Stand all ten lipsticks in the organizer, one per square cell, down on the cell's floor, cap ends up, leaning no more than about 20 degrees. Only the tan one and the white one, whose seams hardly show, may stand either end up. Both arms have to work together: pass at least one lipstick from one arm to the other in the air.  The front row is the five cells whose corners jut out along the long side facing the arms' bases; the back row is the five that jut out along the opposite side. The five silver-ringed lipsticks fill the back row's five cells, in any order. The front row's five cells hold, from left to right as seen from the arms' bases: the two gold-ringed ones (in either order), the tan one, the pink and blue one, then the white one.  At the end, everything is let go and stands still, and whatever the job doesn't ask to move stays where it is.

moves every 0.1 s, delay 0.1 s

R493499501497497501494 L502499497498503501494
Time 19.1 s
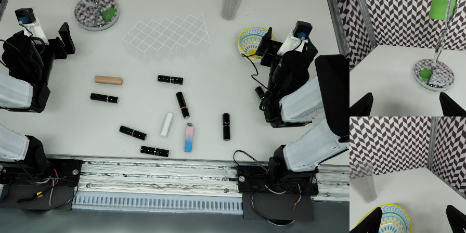C568 R577645369530507595595501470093 L414648378492517598600497509092

R485498501494493502494 L504499494495505502494
R475494501490489502485 L510496489491510504485
R464492501487485503488 L514497485488514506488
R456496498482482503481 L518501481484517507481
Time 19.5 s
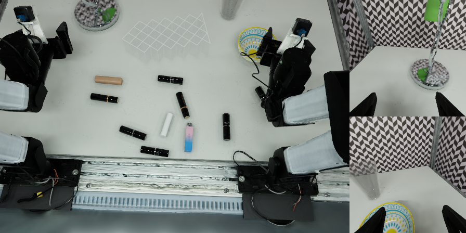C568 R574642369525511596597501475079 L416645376497518598600498504079

R453504492477481503487 L522506478480519507487
R465513491478486502493 L518511483482515506492
R466515486478487501488 L520511480482515505487
R465514481477487500488 L522512477481515506488
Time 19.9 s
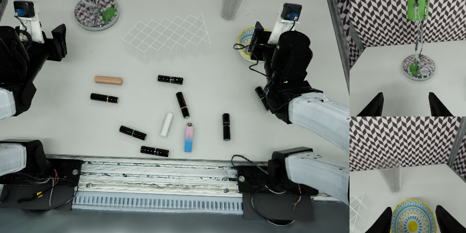C568 R562637368508523597600502491061 L421641370510528596599504489060

R466506481481488500493 L521506477484514505493
R467497477483488500492 L522498475487515505492
R468499472482489499492 L524500472486516505493
R469500471482489499495 L523501471485516505500
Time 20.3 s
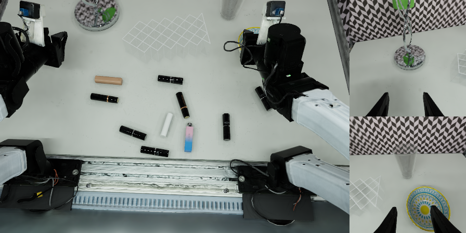C568 R552638365498537593600501502049 L424640365518538591598506479047

R471498467483490498500 L524498468486516504500
R474498464482490497500 L524498466485516504500
R476497462483491497500 L524498464486516504500
R480495460483492496500 L524497462486516504500
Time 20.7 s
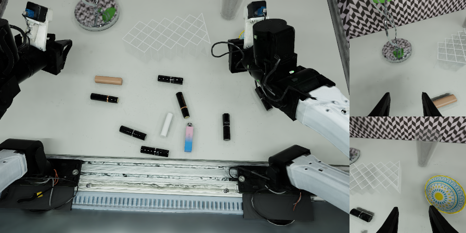C568 R539636355484553583598501518044 L431637356529549582593507463044

R483496457484492495500 L524497459486516504500
R486497456484492494500 L523497458486516504500
R491498457485493494500 L520497459487515503500
R496498461487495494500 L517498462488513503500
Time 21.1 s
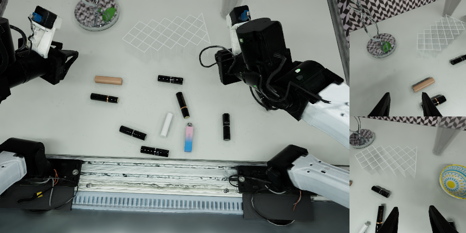C568 R531634343476565572595502530044 L438634345539557572586506449044

R500498466489496494500 L514499466490511503500
R501497472491498495500 L512500471491510502500
R503496479493499496500 L508499477493507502500
R503495483495499497500 L507497481495506501500
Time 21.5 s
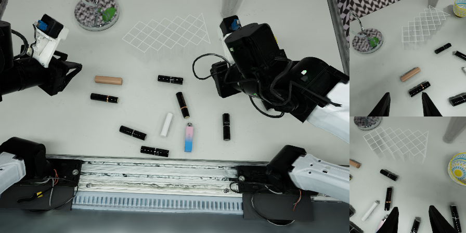C568 R528634334475574563593501536044 L442633337544564563580504440044

R503496486496500497500 L507495484496505501500
R502495487496499497500 L505495486497504501500
R501494488497499498500 L504494487497504501500
R502494489497499498500 L503495488498503500500
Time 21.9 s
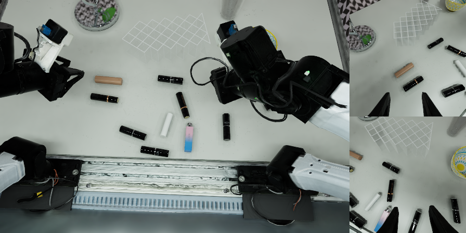C568 R528634329476578558592500538044 L444633332546567558577502436044

R501495489497499498500 L503494488498503500500
R501495491 L503494489498502500500
R501494494 L502494492
R502495496 L501495495
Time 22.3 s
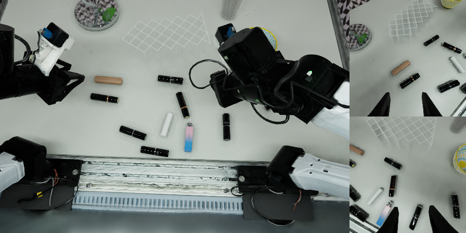C568 R527634327476580555592500540044 L445632330548568555575501434044

R502494498 L500496497
R501494499 L500495498
R501493499 L500495498
R501493500 L500495499
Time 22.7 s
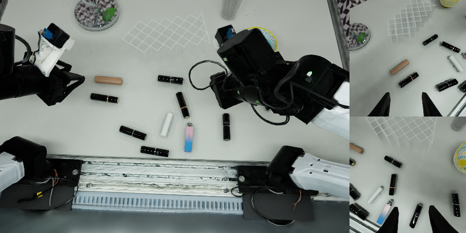C568 R528634326476580555592500540044 L445632329548569555575501434044

R501494500 L500498499
R502497500
hold
hold
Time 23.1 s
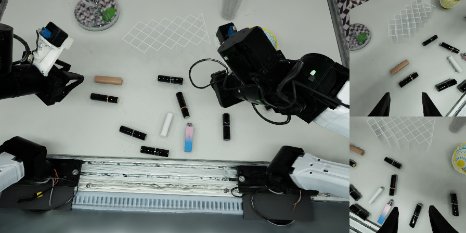C568 R528632326476580556592500539044 L445631329548569555575501434044

hold
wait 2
R508507501498500499500
R517514503496500498500
R527524503493500497500
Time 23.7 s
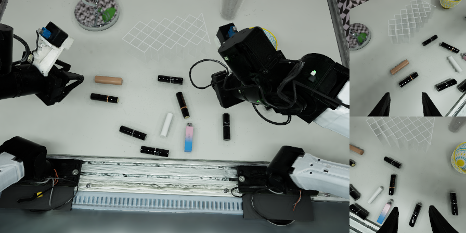C568 R529632326477580556592500539044 L445631329548569555575501434044

R533535502490498495500
R526536498489495495500
R524535497489493495500
R524535497489493496500
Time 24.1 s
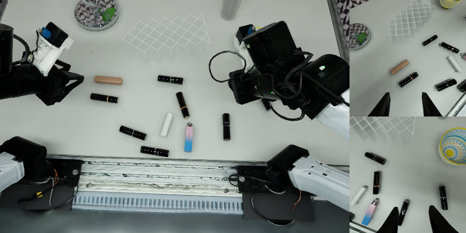C568 R539638329483584552595499532044 L445631329548569555575501434044

R526536497489493496500
R527537498489494496500
R526537499489493497500
R525537500489493498500
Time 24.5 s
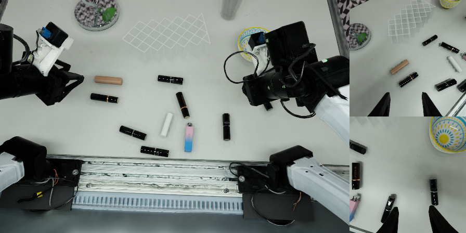C568 R551648329489590543595497531044 L445631329548569555575501434044

R523534500490492498500
R518530500492492499500
R515526500494492500500
R512523499495493501500
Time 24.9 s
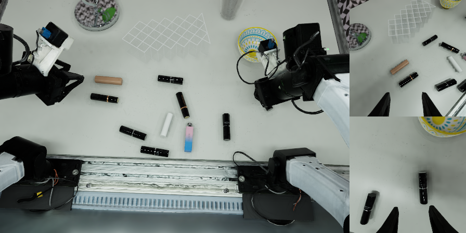C568 R560656330492594533595497531044 L445631329548569555575501434044

R507519498496494501500
R504517498496494501500
R503516497496495502500
R504516496495497502500
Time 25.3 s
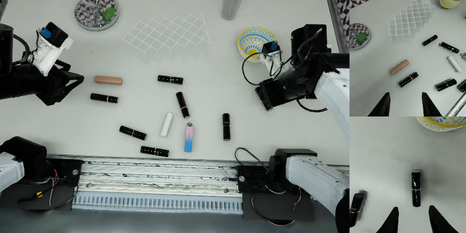C568 R564660331493595530594496534044 L445631329548569555575501434044

R504516495495497502500
R503516494496497502500
R503515494496497502500
R502515494496498503500
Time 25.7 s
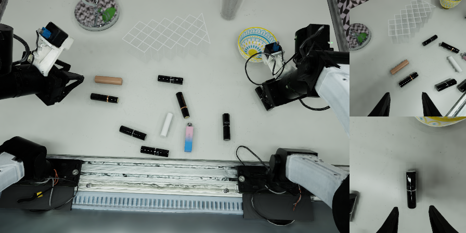C568 R567662331494596528594496534044 L445631329548569555575501434044

R499513494496498503500
R497511494496498503500
R496510493497497503500
R496510492497498503500
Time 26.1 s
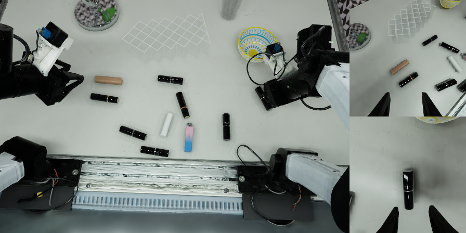C568 R568663332494596527594496534044 L445631329548569555575501434044

R496509493497498503500
R496509492497498503500
R496508493497498503500
R497505495498499502500
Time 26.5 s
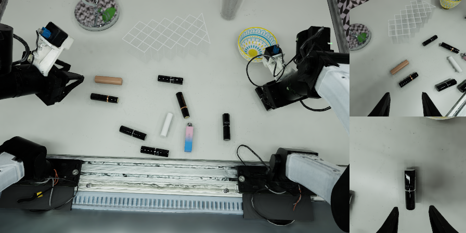C568 R568664331493596526593497536044 L445631329548569555575501434044

R498503498
hold
hold
hold
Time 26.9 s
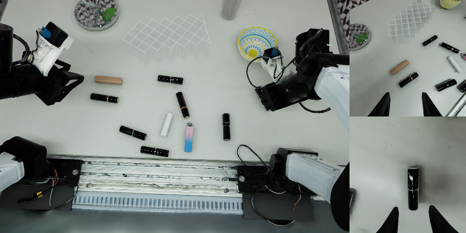C568 R567665330491596525593499536044 L445631329548569555575501434044

hold
R501503500500501500500 L504500501499500499500
R500505501500502500500 L508501502497500498500
R500509501 L511501502496500498500
R500510502500503500500 L511502504494499497500
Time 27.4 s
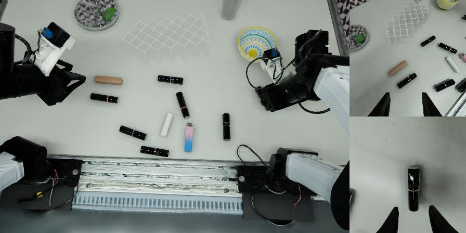C568 R567666330491597525593499536044 L446631328549568554574500433044

R500513504501504500500 L513501505494498496500
R500514505501504500500 L515499506493497495500
R501513506501504500500 L519497505493498494500
R501510506502503499500 L520496506492498494500
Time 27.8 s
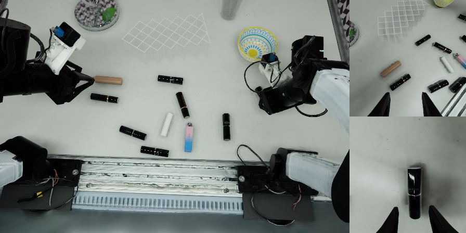C568 R567671329491597523594501534044 L451634328552571547573492432044

R500507507502502499500 L521496507492497493500
R500506506 L523496507492497493500
R500504505502501499493 L524496506491498492500
R501502503501501499493 L525495506491498492500
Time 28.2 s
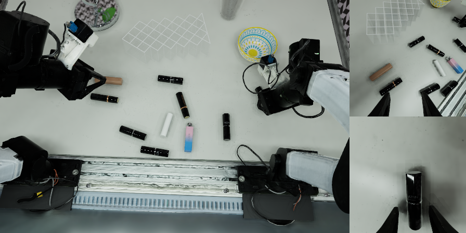C568 R567674330491597524594500533043 L457635329554574540572483433044

R501500502501501499491 L526495506491498491500
R501499502501501499495 L527495505490498491500
R501499502501501499492 L527495505490498491505
R501499501500501499494 L528494505490499491505
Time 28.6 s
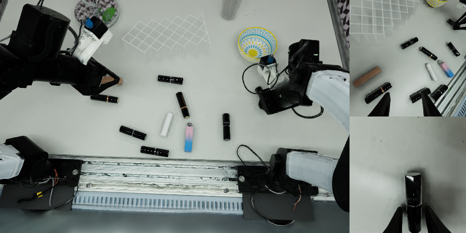C568 R567674331491596525594500533032 L465637330557575532572472436045

R501499501500501499478 L528493505490499490500
R501499500500501499481 L528495504490499490500
R500492500500501499490 L528496504489499491500
R499485500500500500491 L529495503489499491500
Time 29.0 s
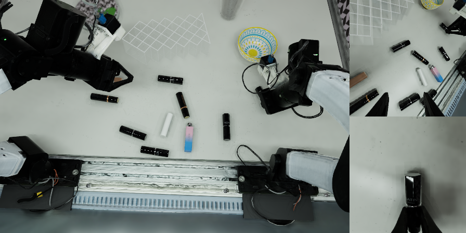C568 R567674331492596525594500533019 L472638331562575525570462440048

R492477500502498502491 L529495504489499491500
R486469502505495504490 L528495504490499491500
R473469502509491507490 L528496504489500491500
R464472500511487510490 L528495504489500491500
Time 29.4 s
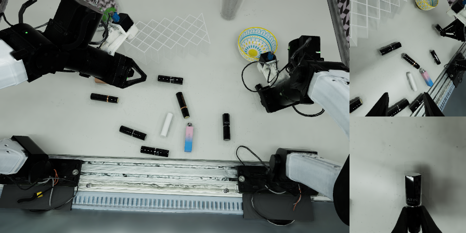C568 R565669331490596527593499535019 L480639332566573517568451445048

R456477498512485513490 L528495504489500491500
R453481498512484514490 L528495503490500491500
R464489497508488512490 L521495502492500493500
R464488499509488512490 L521495502492500493500
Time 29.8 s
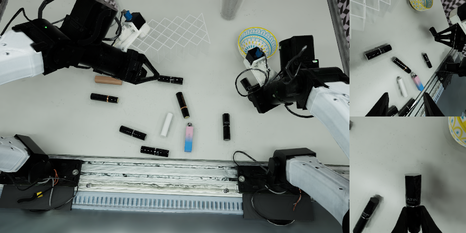C568 R553663331477590537587502550019 L488639333571570510565442451048

R461485502511487513490 L522495503492500493500
R466486502510489511490 L519496503493501495500
R463484503512488512490 L519497502492501495500
R460482504513487513490 L520496502492501494500
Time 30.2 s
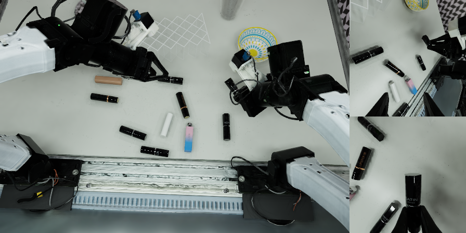C568 R544661330466585539580505560019 L492639333573568506562437454048

R466484503512489512490 L517496502493500495500
R463481505513488513490 L518497502493500495500
R460479505515487514490 L518497502492500495500
R465481505512488512490 L516497502494501495500
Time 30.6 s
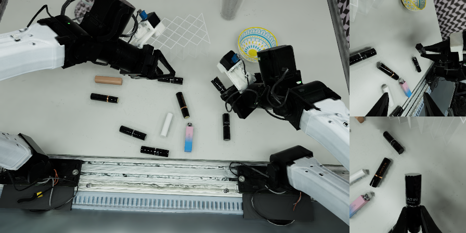C568 R533658330452577542571505571019 L497640334576565502560431459048

R464479505513488513490 L515498502494501495500
R464478507514489513490 L513497501494501496500
R467482504512489512490 L512497501495501496500
R471483504511490511490 L514498501495501496500
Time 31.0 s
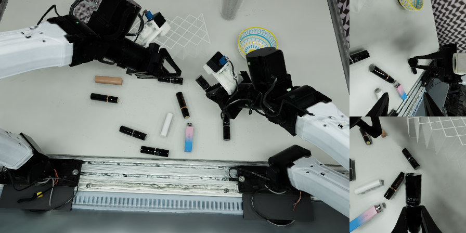C568 R524655330442569543562503578019 L500640334578563499558428462048

R474481506511492511490 L515499501495501496500
R478483505509493509490 L514499501495501497500
R485486504507495507490 L514501501496500498500
R491488504505497505490 L513502501
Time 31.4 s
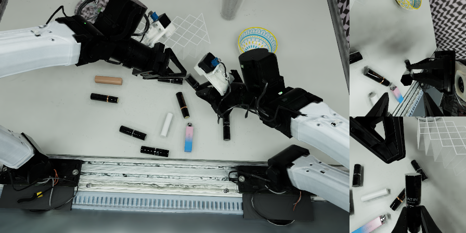C568 R517653330434562543555501583019 L503641334579561496556425465048

R493490503504498504490 L512503501
R494491502503498504490 L510504502
R495492502503498504490 L510504503
R496493502503499503490 L510504503
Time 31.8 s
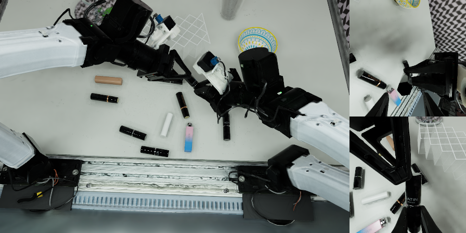C568 R516652331432559543554500584019 L507642333580560495555424466048

R497496501 L509504503
R499498500 L508504504
L509504505
L507503505
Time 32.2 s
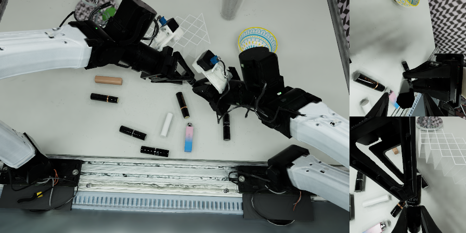C568 R515650331431557544553499585019 L508643333580560494555423466048

L505502504
L503500504
L503500504
L503501504
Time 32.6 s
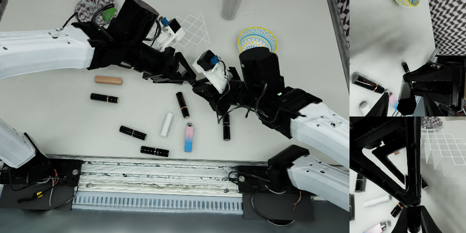C568 R515650331430557544553499585019 L509644333580560494555423466048

L503501504
L502501503
L501501501
hold
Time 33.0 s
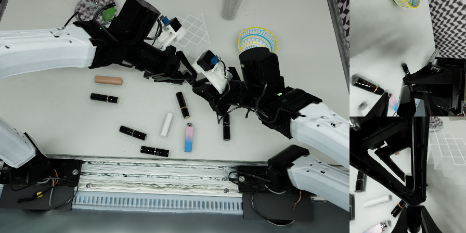C568 R515650331430556544553499585019 L510644334580560495555423467048

hold
R501500501 L500500500500500500460
L500500501501500500460
L500500500501500500479
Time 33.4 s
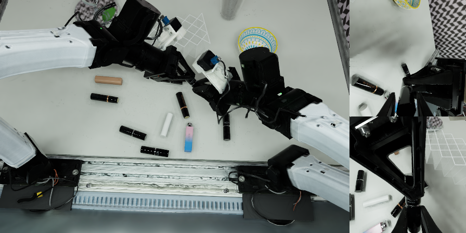C568 R515650331430556544553499585019 L510644334580560495555424467024

L500500500501500500491
R500500501500500500518 L500500500501500500491
R500500501500500500518 L500500500501500500491
R500500501500500500514
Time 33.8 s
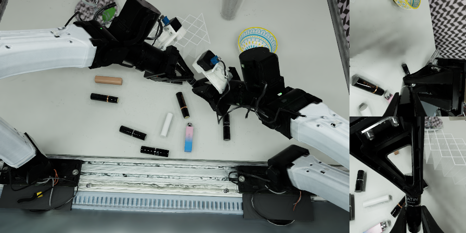C568 R515650331430557544553499585022 L510644334580560495555424467019

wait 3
R505496499 L499500500
R509493497
R506491493500498498500 L494499506501500502490
R501490490500496496500 L490499512502499504490
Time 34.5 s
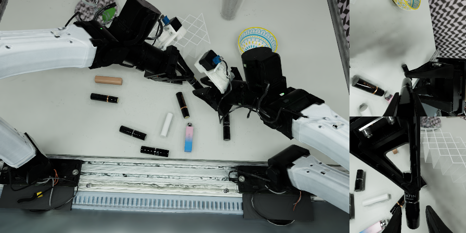C568 R517650331431557545554499584035 L510644334580560496555424466019

R486495491498494493500 L482497522504498509490
R474500493496493490500 L476496532506497514490
R465506498496493488500 L470498539507496518490
R461511498494493487500 L468498542508496520490
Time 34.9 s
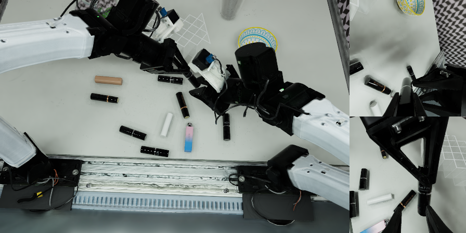C568 R514647330432560542551497586036 L508642338577564498559428464019

R470510501496497489500 L470502531506497518490
R468504505498498490500 L466507527504497520490
R465504506498497489500 L464510526503497522490
R466506505497497489500 L467508526503497520490
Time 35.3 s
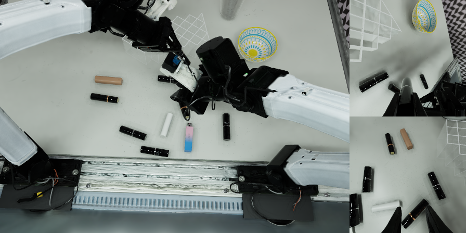C568 R500653329438572530541497591036 L501638353566575510571443459019

R466508503497496489500 L465505528503496520490
R467509501497496488500 L463505528503496521490
R469509501497496488500 L466505526503496520490
R467510500496496487500 L464504528503496520490
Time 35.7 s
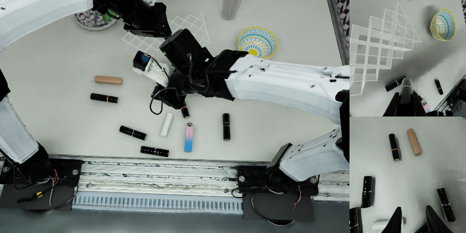C568 R489655331444579525536496593036 L496637362555582517579456458019

R467512500496495486500 L462505528503496521490
R471511499496495487500 L464504526503496520490
R471513497495495486500 L463504528504496520490
R472514496495494485500 L462504527503496521490
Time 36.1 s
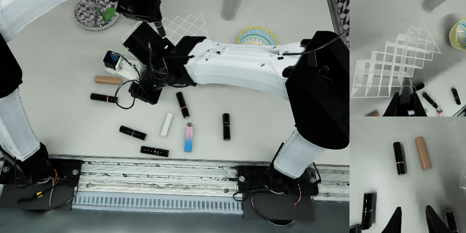C568 R475657333452586519530496595036 L488636374539588526587473459019

R474513496495494486500 L466504525503496519490
R479514495495494486500 L468508521502496517490
R487513494496495486500 L471512513500497515490
R488511494496495487500 L475512511499497513490
